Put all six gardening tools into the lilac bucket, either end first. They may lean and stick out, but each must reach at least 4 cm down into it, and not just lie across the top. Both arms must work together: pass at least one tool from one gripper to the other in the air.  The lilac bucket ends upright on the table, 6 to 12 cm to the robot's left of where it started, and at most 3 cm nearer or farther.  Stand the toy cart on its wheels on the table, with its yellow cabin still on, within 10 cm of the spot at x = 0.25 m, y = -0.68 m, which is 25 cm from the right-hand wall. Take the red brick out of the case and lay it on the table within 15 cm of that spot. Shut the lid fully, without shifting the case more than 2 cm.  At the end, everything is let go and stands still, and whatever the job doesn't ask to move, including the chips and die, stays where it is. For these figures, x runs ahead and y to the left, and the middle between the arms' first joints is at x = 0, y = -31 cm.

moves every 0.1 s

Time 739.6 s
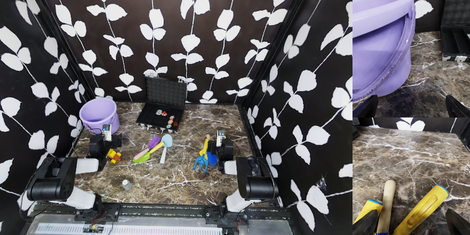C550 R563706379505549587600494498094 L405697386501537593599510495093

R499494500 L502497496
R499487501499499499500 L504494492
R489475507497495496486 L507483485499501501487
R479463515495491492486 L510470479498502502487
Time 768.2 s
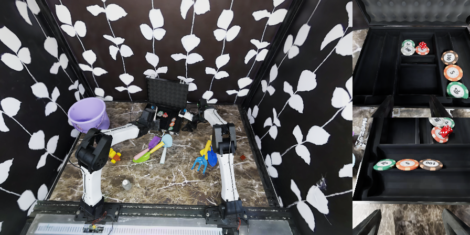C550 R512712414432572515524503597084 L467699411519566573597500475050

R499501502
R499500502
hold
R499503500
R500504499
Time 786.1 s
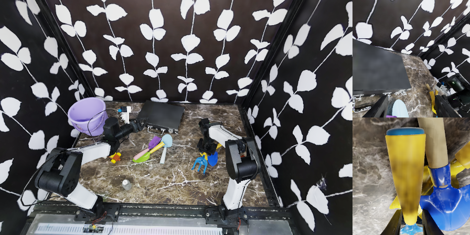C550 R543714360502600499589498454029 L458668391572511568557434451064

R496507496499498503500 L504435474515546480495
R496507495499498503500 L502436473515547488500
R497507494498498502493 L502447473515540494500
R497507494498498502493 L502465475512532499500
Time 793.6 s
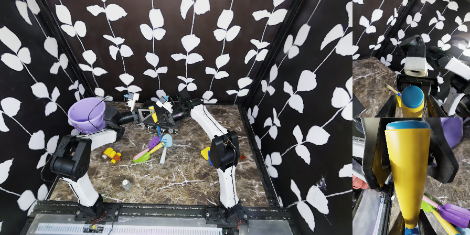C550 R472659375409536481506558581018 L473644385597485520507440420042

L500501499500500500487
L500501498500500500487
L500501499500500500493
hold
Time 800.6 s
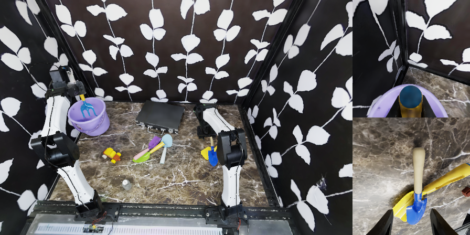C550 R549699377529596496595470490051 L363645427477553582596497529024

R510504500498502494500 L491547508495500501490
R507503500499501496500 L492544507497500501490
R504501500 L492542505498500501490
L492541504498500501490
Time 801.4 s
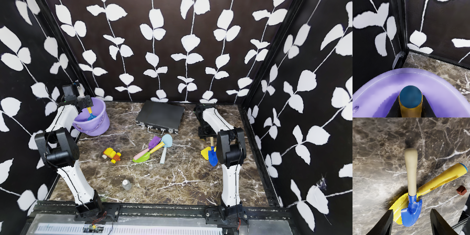C550 R552700377534594495593466489051 L363670427479561577596497529024

L494532500497500501490
L494529499496499501490
L494522500496500501490
L494517501497500501490
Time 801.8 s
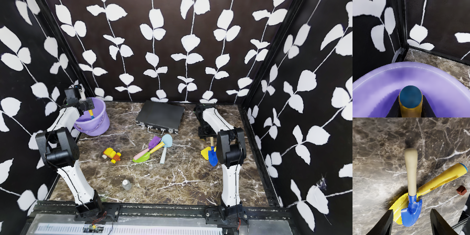C550 R552700377534594495593466489051 L364674426479562576596497529024

L494516501
L494516501
L494517501497500501490
L495517500497500501490
L495515500497500500490
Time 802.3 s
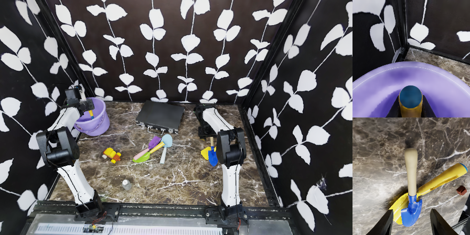C550 R552700377534594495593466489051 L363676427479562576596498529024

L497510499
L498503500
hold
hold
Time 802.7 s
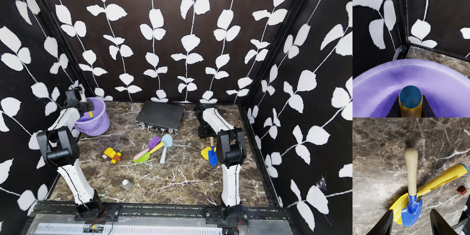C550 R552700377534594495593466489051 L362678426479563575596498529024

hold
R501503501499500503494 L501501500500500500525
R503505501497500506494 L501501500500500500525
R508513504493500516491 L500501500500500500521
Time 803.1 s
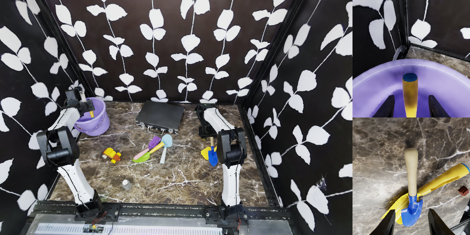C550 R552700377531595494594468489046 L362678426479563575596498529047

R512520505490499524493 L500501500
R511529503489498528492 L501495497
R506534500489497528495 L502490494
R495533498493495520500 L506474487
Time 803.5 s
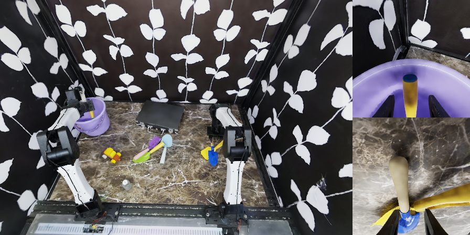C550 R560708378509598484598489486035 L362678426479563575596498529047

R490531497497495513500 L509459480
R487522497500495508500 L524444471505505496500
R490519495499497504500 L537430466511509492500
R493511498500497503500 L558435464518516486500
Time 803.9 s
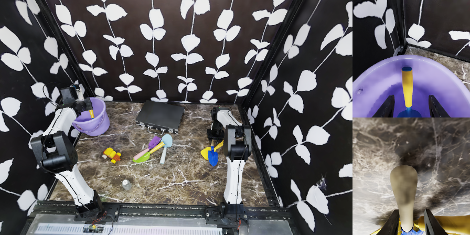C550 R559715378499598482599498488035 L367667419483561577597495525047

R494508498 L574451465521522480500
R494507495499498501493 L586467469522528475500
R495507494498498501493 L591470475524532472500
R495506494498498501491 L596464478525535472505
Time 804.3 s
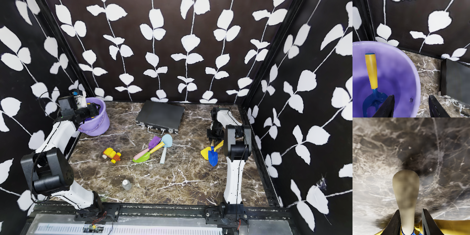C550 R558716378499599483599499489027 L389663407515549586595470501048

R495505494498498501494 L597457476525537472505
R496505495498499501475 L598452473524540473500
R497503496498499501477 L597451469523541474500
R498497498499500500483 L596453466519543477500
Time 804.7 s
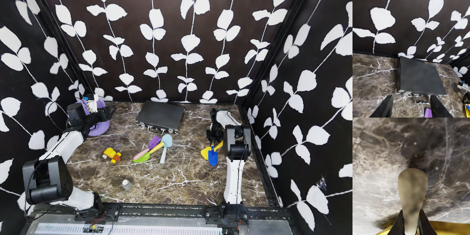C550 R558716378499598482600499490018 L417657400555524580577449463052

R498493498499500500483 L595455462517545479500
R498478498500500500483 L593456459515546482500
R498464498 L591462457512547484500
R492446499503497504490 L585472459508546488506
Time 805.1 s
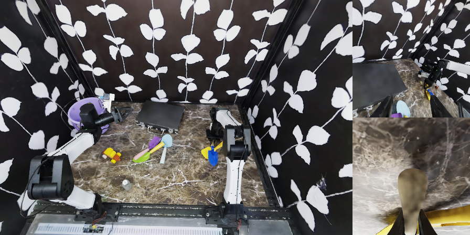C550 R557715377499598481600499491018 L442648391583504555547444432052

R486433500506495507490 L579477460506544491506
R469427496511489515490 L559475467506534494500
R453424493515484522490 L542473473507526496500
R440430491518479528490 L521477480506516497500
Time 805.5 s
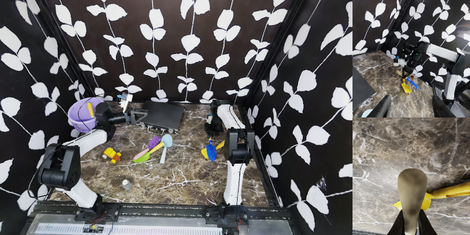C550 R548697378487599490599514502018 L465644381598495518512444418057

R433437492519476532490 L509483488504509498500
R430445493519474534490 L504489492501505499500
R429449495519474535490 L504491494500503499500
R428448497520474536490 L503492495
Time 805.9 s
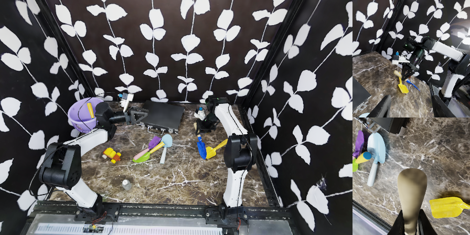C550 R527684376459591498587540530018 L466643380599493514509446417057

R427444497522474537490 L503493496
R427440497523474538490 L502493497
R428437496524474539490 L502494498
R428435496524474540490 L501495498
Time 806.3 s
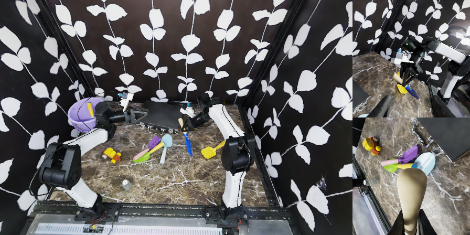C550 R506673376432573498560557556018 L466642379599493513507445417057

R428432497525474540490 L501498498
R431432497525475540490 L501498498
R434433499524475539490 L500498499
R450447501519480532490 L500498499
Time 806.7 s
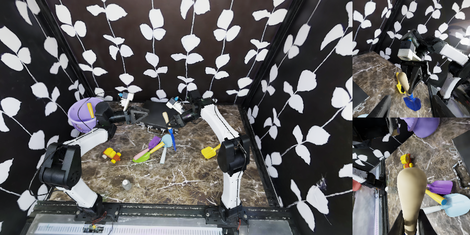C550 R485659374413549491524557578018 L466642379599493513507445417057

R464459502514485525490
R481470501510491517490
R490473502508495512490
R495476502507497509490
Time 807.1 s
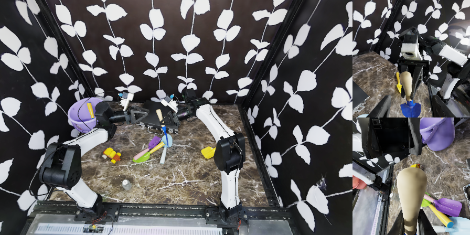C550 R479656375409538486511555583018 L466642379599493513507445417057

R496479502506497508490
R497480502505498507490
R497481501505498507490
R498484501504498505490
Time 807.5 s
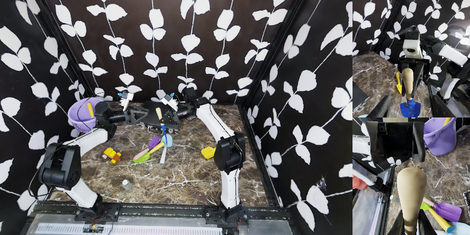C550 R478653375407535486507552585018 L466641379599493513507446416057

R499489500502499503490
R500492500
hold
R501502500
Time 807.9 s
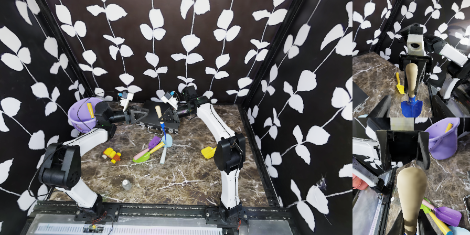C550 R477650375407533486505551586018 L466641379599493513507446416057

R501502500
R501502500
R501502500
R501502500
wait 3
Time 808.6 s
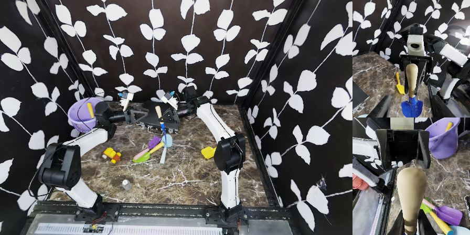C550 R477650375407533486505551586018 L466641379599493513507445416057

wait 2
L503500501
L506499501
L514498503
L521497505
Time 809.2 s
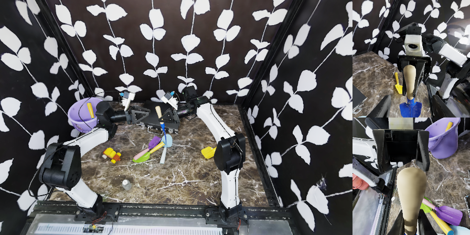C550 R477650375407533485505552586018 L469640378599493511505446416057

L527497508499499499500
L529501512498497499500
L526506514497497500500
L523511517496496501500
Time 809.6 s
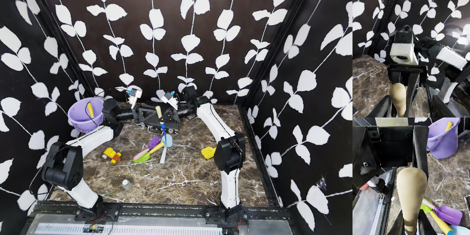C550 R477650375407533486505552586018 L477636377599492509503448415057

L517513515496496501500
L513512512496497501500
L507513512497497501500
L504512512497497501500
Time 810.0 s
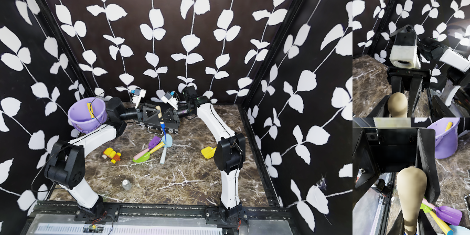C550 R478650375407533486505551586018 L481636379599492510505447415057

L503512510497497501500
L502512509497498500500
L502511509
L502511508498498500484
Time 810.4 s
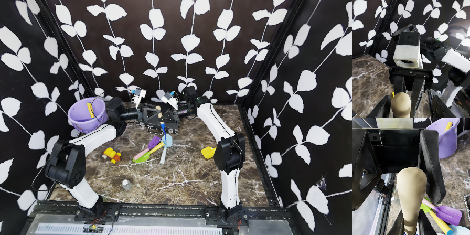C550 R478650375407533486505551586018 L481638380599493512506446416054

L502509507498499500484
L501504503500499500492
hold
hold
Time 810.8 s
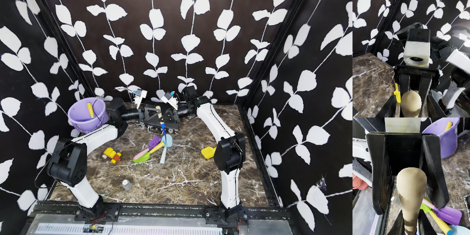C550 R478650375407533486505551586018 L481640381599493513507444417042

hold
L500500500500500500487
L500500500500500500487
L500500500500500500492
